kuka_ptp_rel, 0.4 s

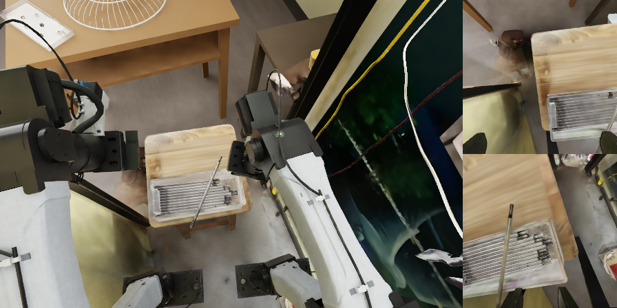R joints 13 78 77 -75 -4 28, 259 -77 197, 22 13 -97, -23 -96 -18, 29. L joints 12 78 97 -84 5 12, 276 192 295, 44 -1 -90, -2 -100 0, 92. Camera 62 -5 732, 40 -8 -91, -9 -99 4

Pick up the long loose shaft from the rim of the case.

R: PTP_REL {A1 4.21, A2 2.56, A3 -3.58, A4 4.06, A5 -1.97, A6 8.13}
R: GRIP(27.7)
